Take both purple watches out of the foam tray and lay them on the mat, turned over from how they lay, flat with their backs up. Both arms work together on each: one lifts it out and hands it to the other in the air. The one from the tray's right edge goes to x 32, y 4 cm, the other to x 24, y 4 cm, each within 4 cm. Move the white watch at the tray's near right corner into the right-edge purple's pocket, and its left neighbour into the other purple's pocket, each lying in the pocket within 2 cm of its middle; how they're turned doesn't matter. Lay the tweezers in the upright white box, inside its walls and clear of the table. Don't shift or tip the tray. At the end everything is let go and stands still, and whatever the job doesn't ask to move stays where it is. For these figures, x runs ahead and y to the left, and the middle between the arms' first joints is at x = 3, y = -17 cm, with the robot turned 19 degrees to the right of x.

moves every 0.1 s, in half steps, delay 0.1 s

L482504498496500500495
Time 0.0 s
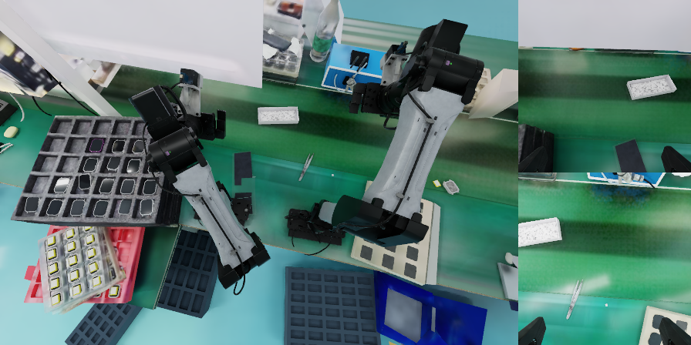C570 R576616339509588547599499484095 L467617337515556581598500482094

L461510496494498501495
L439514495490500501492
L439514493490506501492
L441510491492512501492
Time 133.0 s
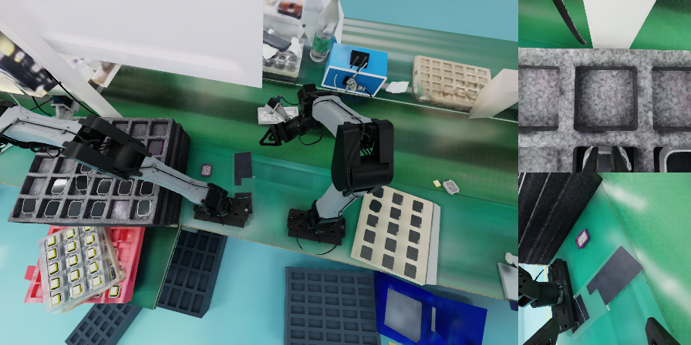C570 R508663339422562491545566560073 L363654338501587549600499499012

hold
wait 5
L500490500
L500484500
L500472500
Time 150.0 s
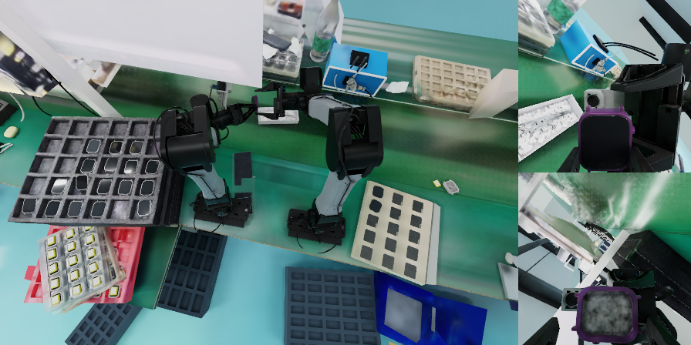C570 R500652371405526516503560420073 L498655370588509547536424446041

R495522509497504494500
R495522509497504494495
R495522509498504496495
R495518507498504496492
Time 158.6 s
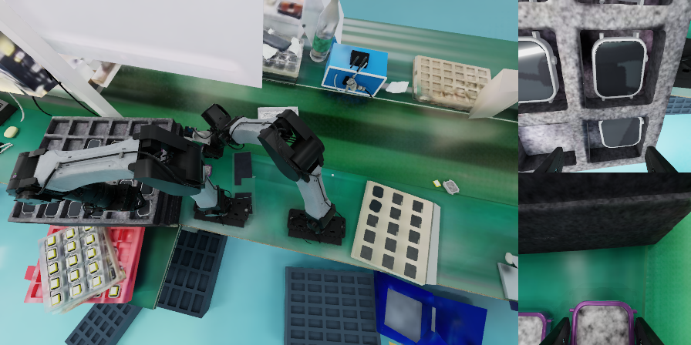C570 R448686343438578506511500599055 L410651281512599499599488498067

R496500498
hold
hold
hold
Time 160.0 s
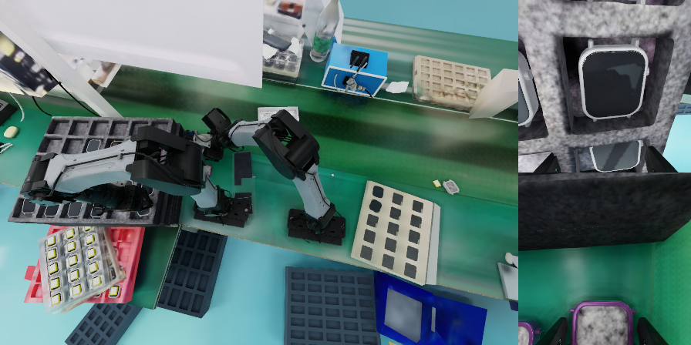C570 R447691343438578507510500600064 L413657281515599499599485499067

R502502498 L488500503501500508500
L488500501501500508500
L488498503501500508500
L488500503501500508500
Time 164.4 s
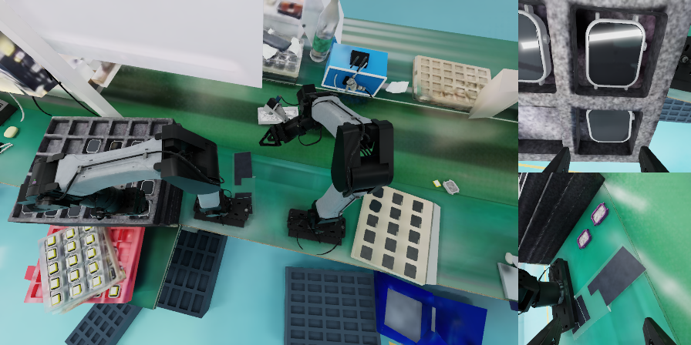C570 R507663339421561490544566560068 L413652278502600499600498505056

L504504496500502502492
L504504496500502502492
L506502497500502502492
L506496497500500502492
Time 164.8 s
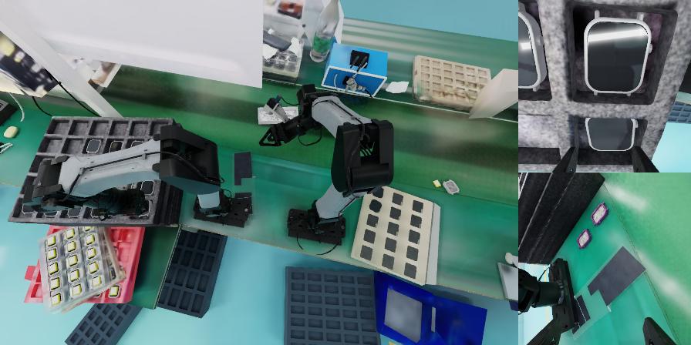C570 R507663339421561490544566561068 L413654278502600499600498504046

L504492498500500502492
L504490498500500502495
L506490497
L506490497
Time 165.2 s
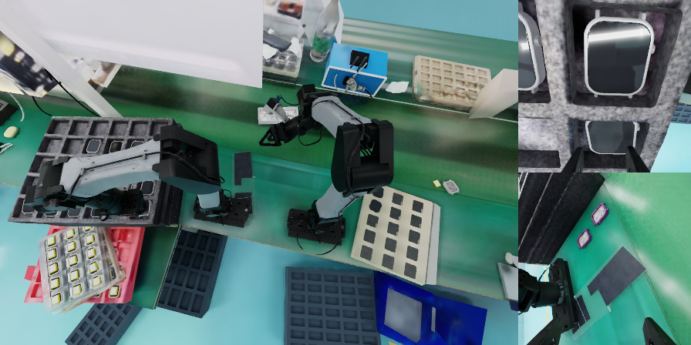C570 R507663339421561490544566561068 L413655278502600499600498504036

L506490497
L506492497
L506494499
L504496500
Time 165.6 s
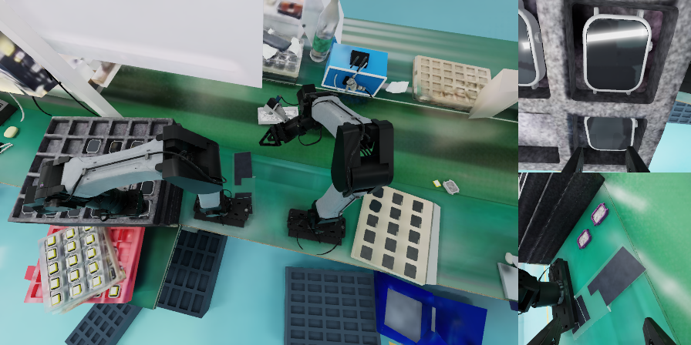C570 R507663339421561490544566561068 L413654277501600499600499504036

L500496500
L498496500
L498496500
L498498500
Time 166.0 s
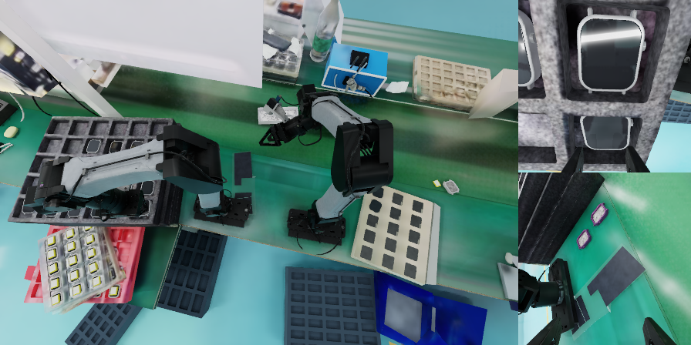C570 R507663339421561490544566561068 L414654277502600499600498504036

L498498500
hold
L498502498500500498500
L500506496
L502510496501500494500
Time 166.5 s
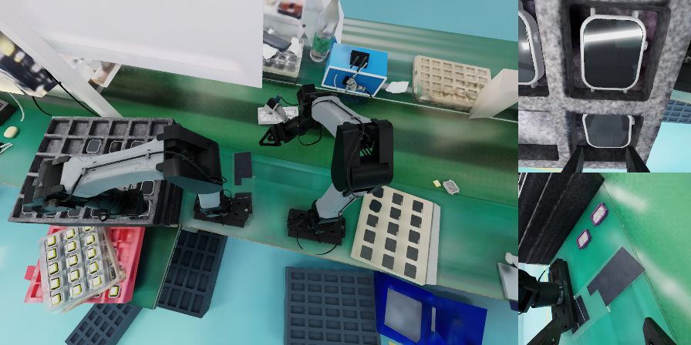C570 R507663339421561490544566561068 L414653277502600499600499504036

L501514494501500490500
L502518496501500488500
L502518496501500488500
L502514496501500490500
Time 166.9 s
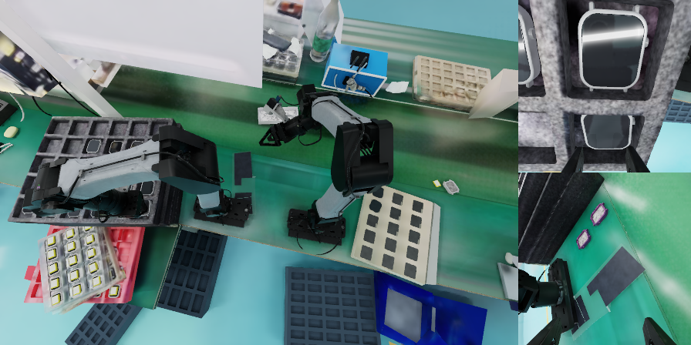C570 R507663339421561490544566561068 L414654277504600499600496504036

L502510496499500494500
L502508498
L502508498
L502508498
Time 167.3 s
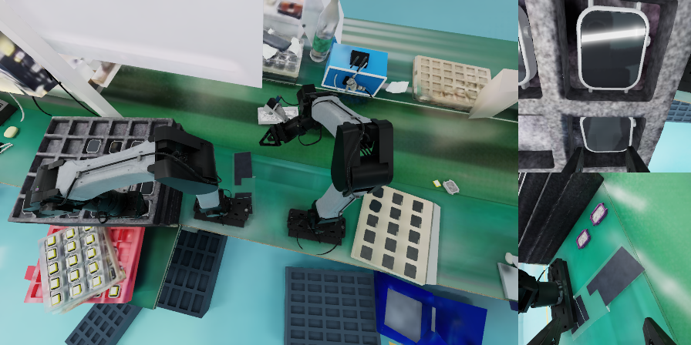C570 R507663339422561490544566561068 L414655277506600500600494504036

L502508498
L502508498
L502506498
L502506498
L502504498
hold
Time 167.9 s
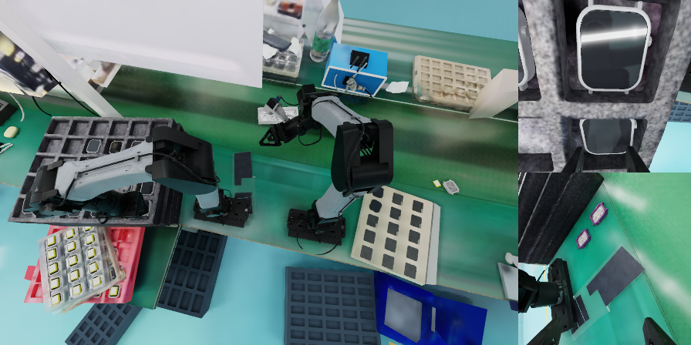C570 R507663339422561490544566561068 L414656277507600500600493504036

hold
hold
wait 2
L502504502
L502506502
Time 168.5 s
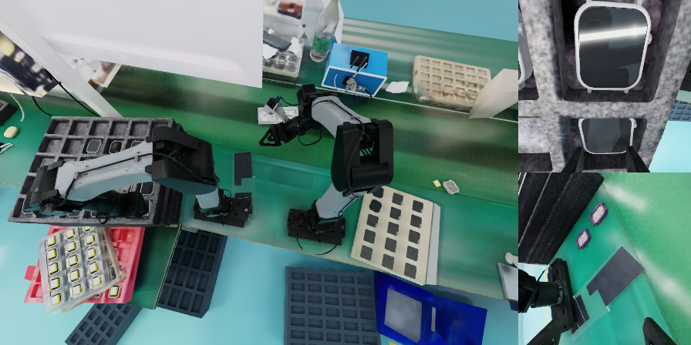C570 R507663339422561490544566561068 L414656276507600499600493504036

L502504502
L500502500
L500500500500500502507
L500500500500500502507
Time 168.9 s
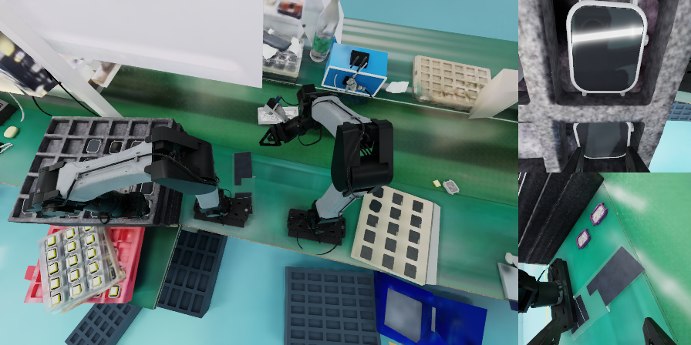C570 R507663339422561490544566561068 L415657276508600499600492504036

L500500500500500502505
hold
hold
hold
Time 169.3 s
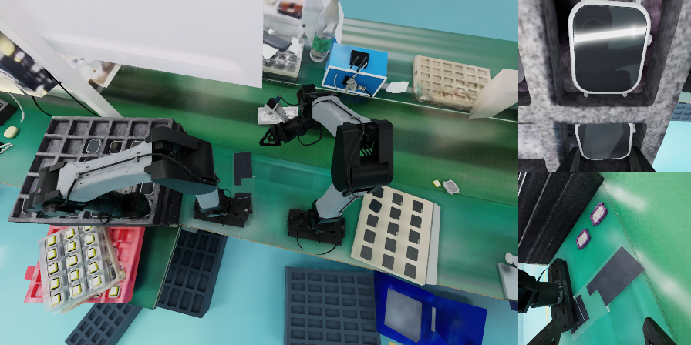C570 R507663339422561490544566561068 L414657276508600499600492504042

L502496502
L502496502
L502496500
L502496500
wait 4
L502504502
L500508502
L500508502
L500510502
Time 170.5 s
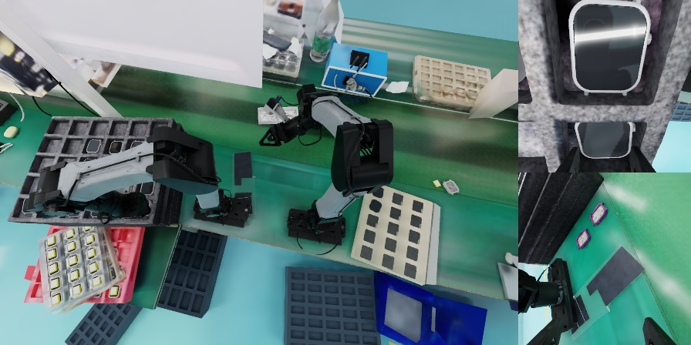C570 R507663339422561490544566561068 L414657276507600499600493504042

L500510502
L500510502
L500508502
L500508502
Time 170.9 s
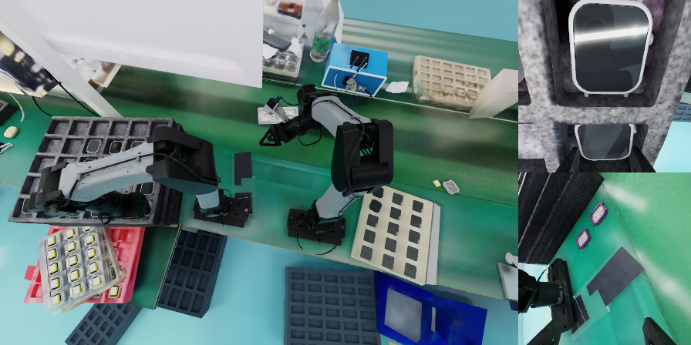C570 R507663339422561490544566561068 L414657276507600499600493504042

L500508502
L500508502
L500506502
L500504502
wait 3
L500502500500500498495
L500502500500500498495
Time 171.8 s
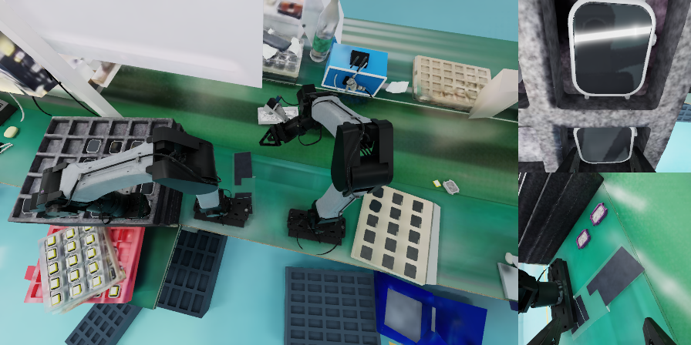C570 R507663339422561490544566561068 L414658276507600499600493504042

L498502500500500498492
L498502500500500498495
L498496496500500498495
L495492494500498498506
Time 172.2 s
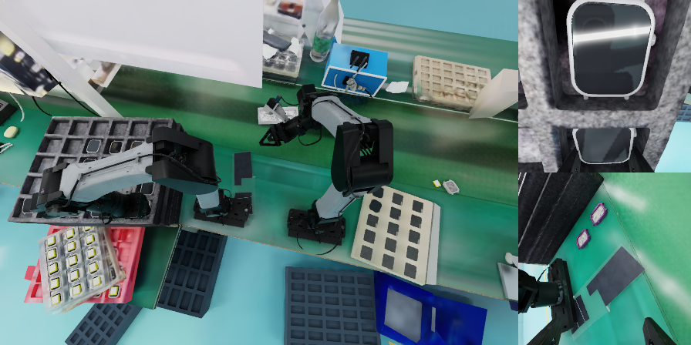C570 R507663339422561490544566561068 L414658276507600499600493504041

L495486494
L496480496
L496478496
L496472496
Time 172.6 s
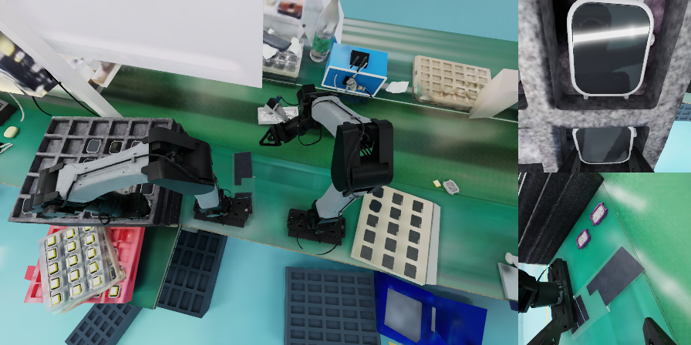C570 R507663339422561490544566561068 L415658276510600500599490504041

L494468497
L494466497
L494466497
L491468495499500506500
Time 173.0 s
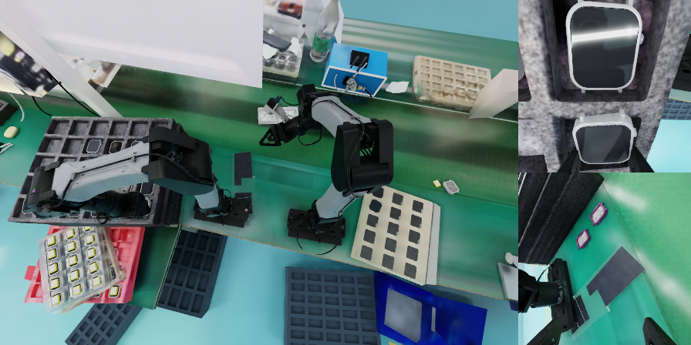C570 R507663339422561490544566561068 L415655276511599500599489504041

L491470495499500506500
L489468495499500506500
L489468495499500506500
L489468495499500506500
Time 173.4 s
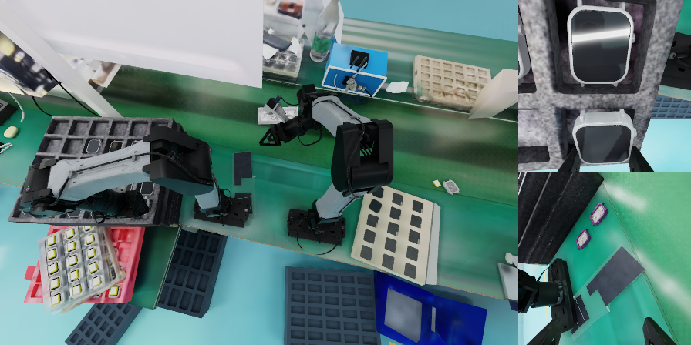C570 R507663339422561490544566561068 L415653276511599500599489504041

L491474495499500506500
L491480495499500506500
L491484495499500508500
L489484495499500508500
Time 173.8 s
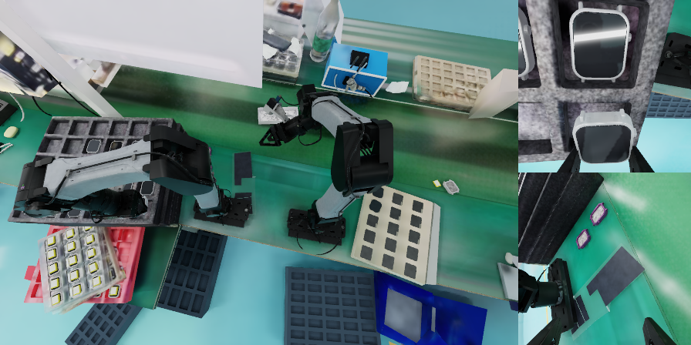C570 R507663339422561490544566561068 L415651276511599500599489504041

L489484495499500508500
L487484495499500508500
L490486497499500508500
L494490497
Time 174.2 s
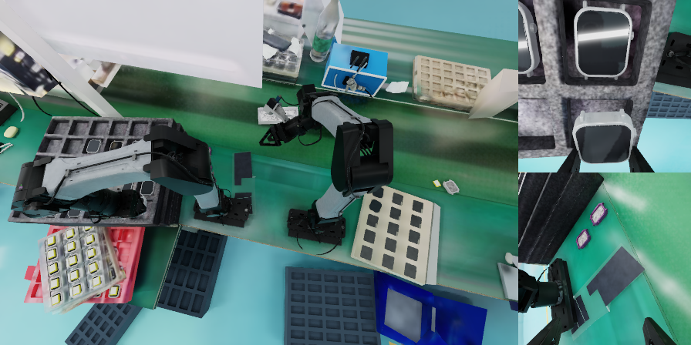C570 R507663339422561490544566561068 L414650276510600500599490505041

L498494498
L498496500
L498496500
hold
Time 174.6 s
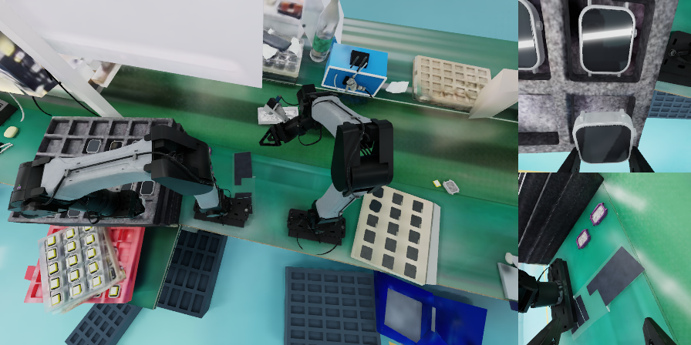C570 R507663339422561490544566561068 L414649276509600500600491505041

hold
hold
hold
hold
